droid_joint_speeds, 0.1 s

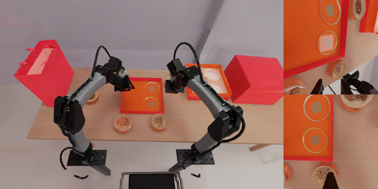R joints 26 92 91 -70 2 27, 321 -163 209, 31 11 -94, -2 -99 -12, 0. L joints -24 100 90 -53 30 -35, 346 65 198, 16 -61 -77, 1 -78 62, 28. Camera -177 27 909, 56 -3 -83, -1 -100 3

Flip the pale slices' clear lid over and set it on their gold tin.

[0.00, 0.05, 0.04, -0.02, 0.00, 0.00, 1.00, -0.41, 0.44, 0.35, -0.14, -0.66, 0.03, 0.72]
